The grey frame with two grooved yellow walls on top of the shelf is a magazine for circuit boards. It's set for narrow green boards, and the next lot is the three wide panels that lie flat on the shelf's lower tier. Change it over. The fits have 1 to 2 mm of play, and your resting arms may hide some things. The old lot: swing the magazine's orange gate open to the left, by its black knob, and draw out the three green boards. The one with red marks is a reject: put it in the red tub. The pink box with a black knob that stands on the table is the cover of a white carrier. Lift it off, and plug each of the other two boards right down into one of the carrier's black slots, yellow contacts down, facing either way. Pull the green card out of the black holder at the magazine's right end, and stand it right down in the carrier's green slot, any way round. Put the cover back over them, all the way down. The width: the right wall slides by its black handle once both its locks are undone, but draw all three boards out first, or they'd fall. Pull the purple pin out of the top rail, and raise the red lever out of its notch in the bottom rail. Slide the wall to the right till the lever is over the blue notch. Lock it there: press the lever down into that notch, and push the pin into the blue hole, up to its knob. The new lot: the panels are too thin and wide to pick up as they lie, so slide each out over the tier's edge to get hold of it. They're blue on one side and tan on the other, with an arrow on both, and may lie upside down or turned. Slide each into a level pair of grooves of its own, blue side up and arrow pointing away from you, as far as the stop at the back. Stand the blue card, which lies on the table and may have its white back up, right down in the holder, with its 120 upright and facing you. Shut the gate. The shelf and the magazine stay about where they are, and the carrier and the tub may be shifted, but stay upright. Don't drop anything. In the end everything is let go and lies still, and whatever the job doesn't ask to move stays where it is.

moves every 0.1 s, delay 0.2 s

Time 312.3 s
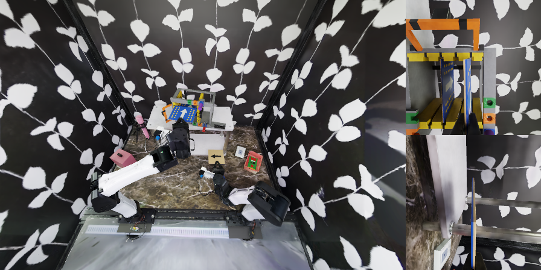C550 R526690355501515599500401515003 L476607367485500599500400500003

L502500506
L502500505
L501500502
hold
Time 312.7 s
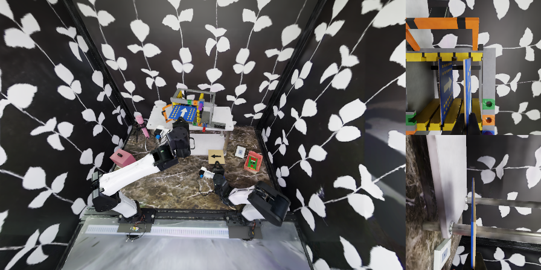C550 R526690355501515599500401515003 L476607368485500599500400500003

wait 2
L501500502500500500509
L501500505
L502500510
L503500514
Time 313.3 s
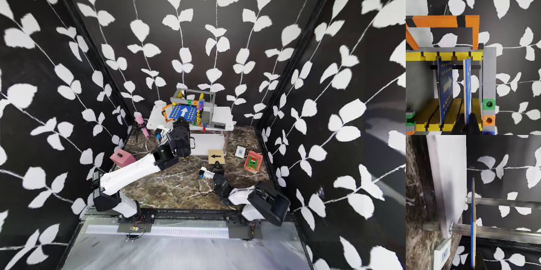C550 R526690355501515599500401515003 L476607369486500599500400500003

L504500517
L504500520
L505500521
L505501522
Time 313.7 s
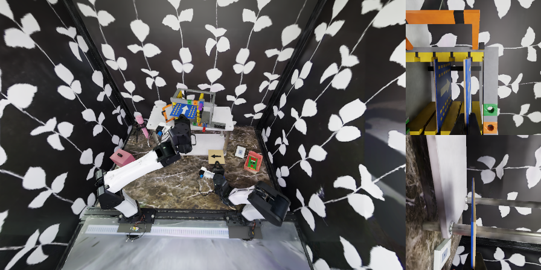C550 R526690355501515599500401515003 L477607373485500599500400500003

L505500521
L505500521
L505500520
L505500517
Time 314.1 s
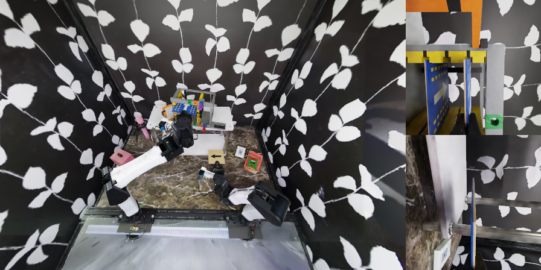C550 R526690355501514599500401514003 L478607381485500599500400500003

L504501514
L503501509
L503500507
L503500507
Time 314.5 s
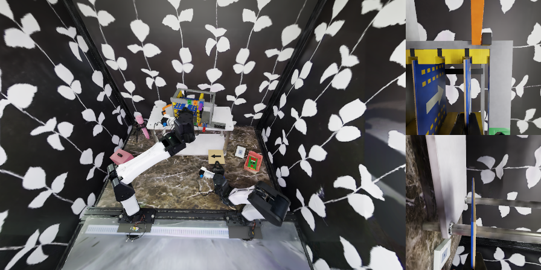C550 R526690355501514599500401514003 L479607386485500599500400500003

L503501509
L502501510
L502501510
L502501507
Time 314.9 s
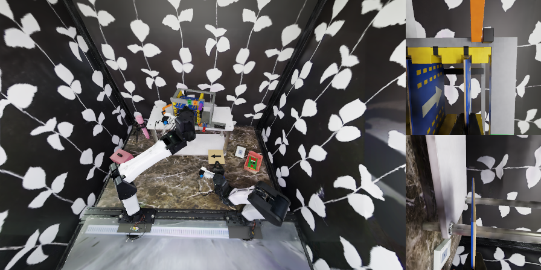C550 R526690355501514599500401514003 L480607388485500599500400500003

L502501503
hold
hold
L502501503
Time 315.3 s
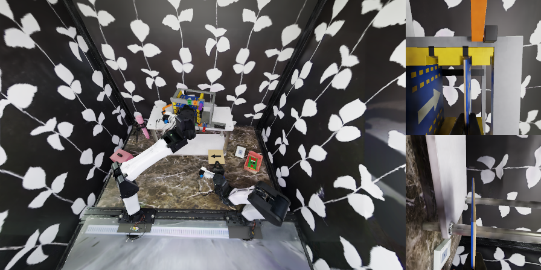C550 R526690355501514599500401514003 L480607390486500599500400500003

L502501505
L502501507
L502501507
L502501505
L501501504
L501501504
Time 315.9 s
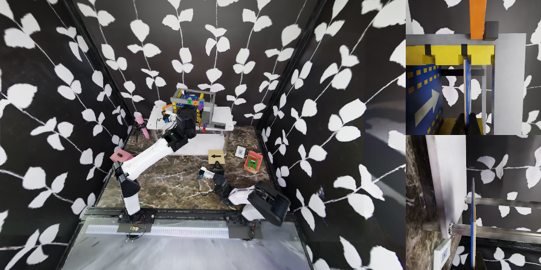C550 R526690355501514599500401514003 L481606392486500599500400500003

L501501504
L501501504
L501501504
L501501504
L501501504
L501501503
L501501503
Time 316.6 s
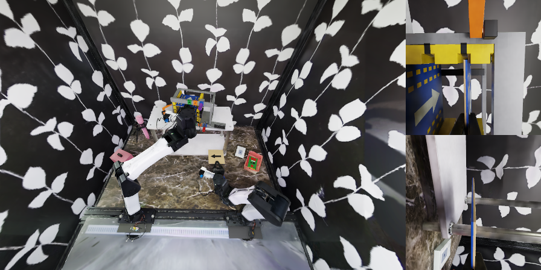C550 R526690355501514599500401514003 L481606392485500599500400500003

L500501503
L501501502
L501501502
hold
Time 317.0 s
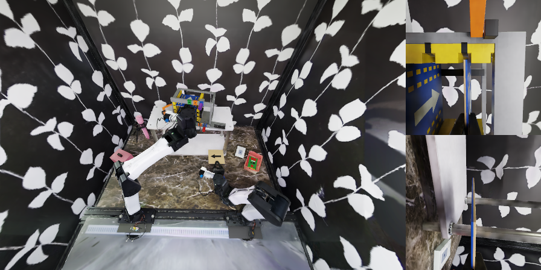C550 R526690355501514599500401514003 L481607392485500599500400500003

hold
L501500501500501500522
L501500501500501500522
L500500498500500501512
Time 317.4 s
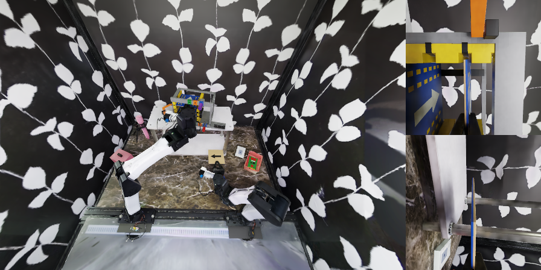C550 R526690355501514599500401514003 L481607393485500599499400500007

L500496493
L499496492
L498496493
L497496491
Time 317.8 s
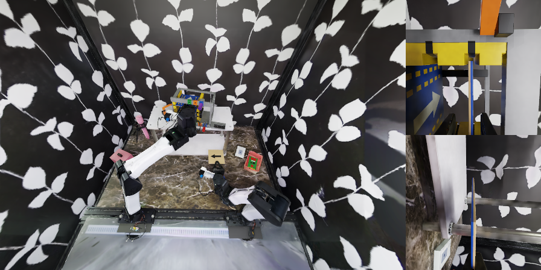C550 R526690355501514599500401514003 L481608395486500599500400500024

L498496488
L498496489
L497497492
L496498495
L497499496
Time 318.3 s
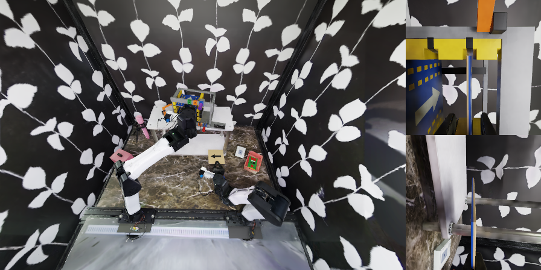C550 R526690355501514599500401514003 L482607393486499599499400499024

L497499496
L497499496
L497499496
L498500497
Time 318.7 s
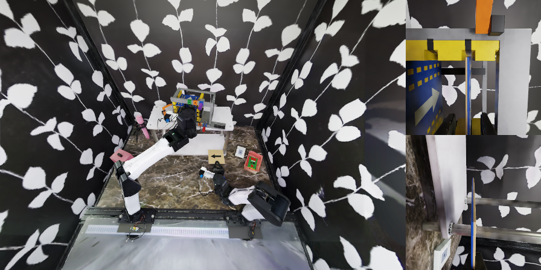C550 R526690355501514599500401514003 L481607393486499599499400499024

hold
hold
hold
hold
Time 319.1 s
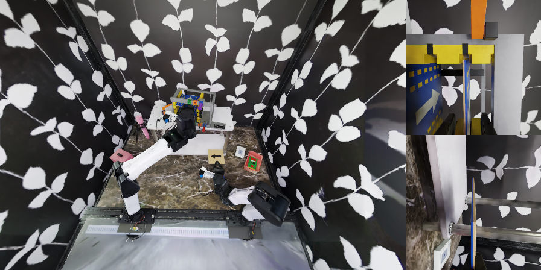C550 R526690355501514599500401514003 L481607392485499599500400499024

R494500501496495500498 L502501496
R487501502492490500498 L503501491
R485493503491487503498 L503501486
R483488504490486505498 L502500484
R487481501489486508498 L503498479502501496500
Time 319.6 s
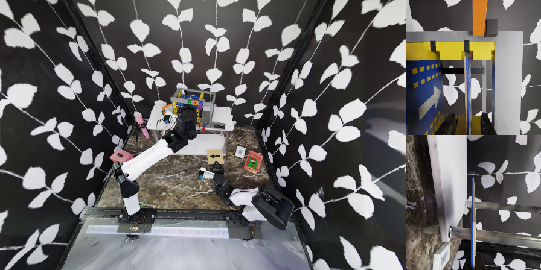C550 R524688355495516599500401516003 L481607390486500599500400500024

R489477497487485509498 L505496474505503492500
R494477496490488508498 L509507472506508490532
R498480496493492507498 L511517474507512489532
R500490497494495504498 L510519481506513489517
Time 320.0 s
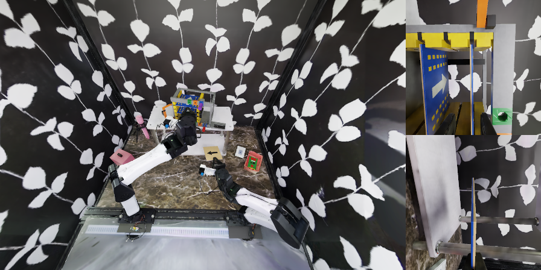C550 R521677356480518596508402520003 L483608382489499599499400499031

R502488498496497505498 L512520483507515488500
R504479500499498507498 L515520481507517487500
R504472501501499509498 L516522479507517488500
R503478501496502520498 L517521478507518487500
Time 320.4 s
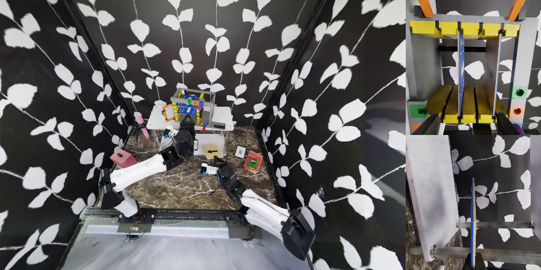C550 R521672354473519594512403523003 L484618374500497600495400497055

R501488502491504531498 L517520478507518486500
R500496502487505537498 L516520478507518486500
R501498502485507542498 L516519477507518486500
R501497503484507545498 L516520476507519486500
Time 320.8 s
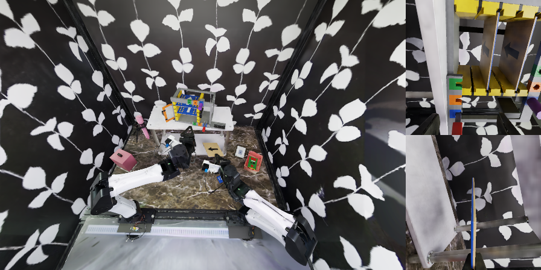C550 R522666354471516595530408524003 L487630367516494599490401495055

R501497503484508545498 L515518476507518486500
R501496503484508547498 L515518475507519486500
R501495503484508549498 L515517474507519485500
R501495503485508547498 L514515475506518485500
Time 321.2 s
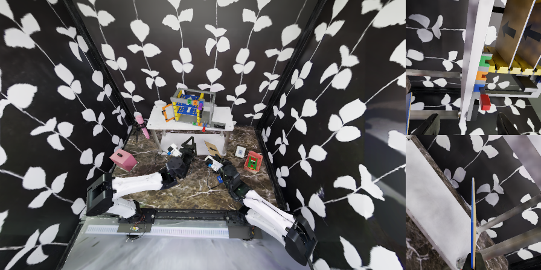C550 R522667354471517594565431532003 L490642360531490595484402494055

R501495503485508547498 L515516476506518486500
R501495503484508547498 L517521476505519487500
R501495503485508547498 L517527476505519490500
R501495503483509553498 L519527491502514494500
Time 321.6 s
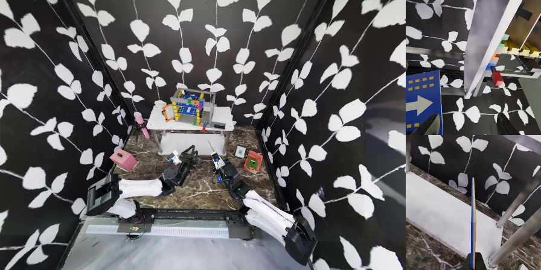C550 R522667354471517594589469533003 L493651352544483588475403494055

R501495503482510556498 L520521504500509497500
R502495503485508546498 L517511509499505497500
R502495503484509549498 L512502507500504496500
R501495503482510554498 L507494506501502495500
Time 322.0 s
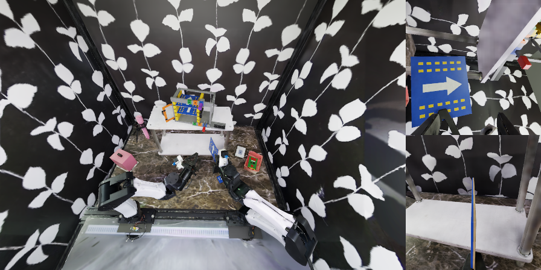C550 R522667354471517594595518526003 L497662348554483582475403497055

R502495503480511561498 L505494505501502495500
R501495503479511565498 L505495505500502496500
R496490501480502552498 L504496505500502496500
R491484499483492538498 L504496505500501496500
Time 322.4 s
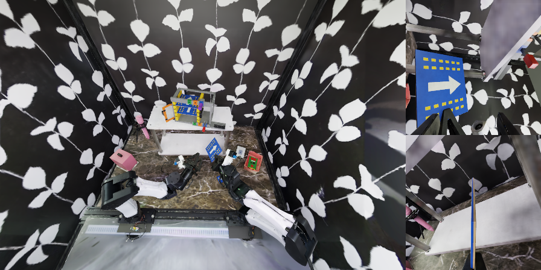C550 R522667354470517594575566512003 L499663349555483582475403497055

R489479497488485527498 L504498504500501497500
R486479495491483520498 L503500502
R484485493492483514498
R487489495493486510498
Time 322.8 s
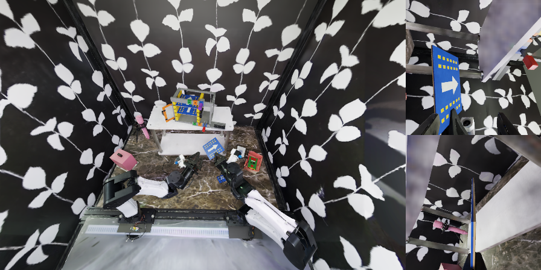C550 R521663354461516591544590503003 L500662350555482581472404498055

R493489498495491507498
R498488500497494506498
R500488502497496505498
R501486503498497505498
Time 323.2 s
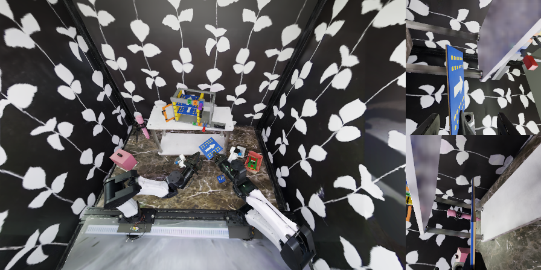C550 R518660353449516584534594503003 L500662350556481581471404498055

R501487503499497505498
R500490502499498504498
R500493502
R499493502
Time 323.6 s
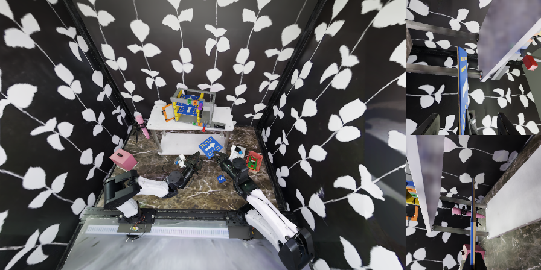C550 R519658353446515583530595503003 L500662350556481581471404498055

R500493502
R501493503
R501495503
R501498502
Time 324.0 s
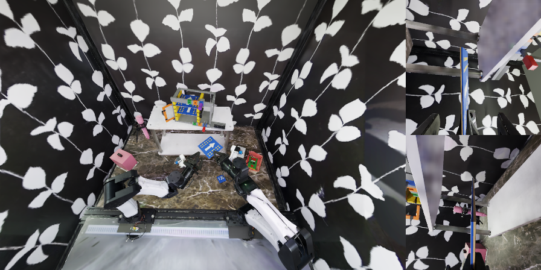C550 R518657353445514582528596503003 L500662350556481581471404498055

hold
hold
hold
hold
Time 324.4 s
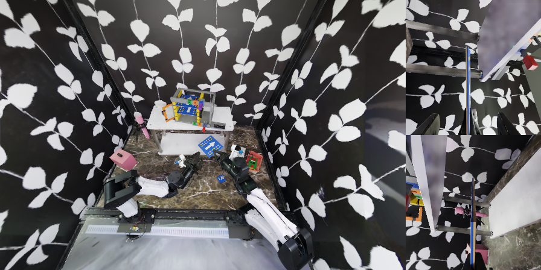C550 R518656354445514582528596502003 L500662350556481581471404498055

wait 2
L505499507
L508498512
L511498515
L510501512
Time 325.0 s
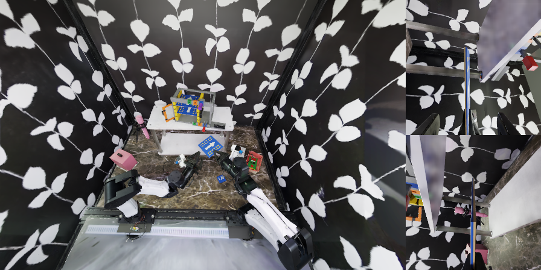C550 R518656354445514582528596502003 L500661351555481581471404497055

L509503507499502502500
L508504506499503502500
L508504505499503502500
L508503506
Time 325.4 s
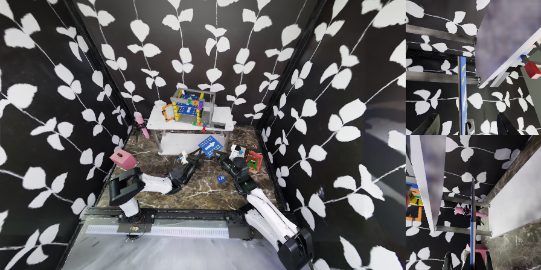C550 R518656354445514582528596502003 L503660356554479582470405496055

L509503505
L509503505
L507504504
L505505502
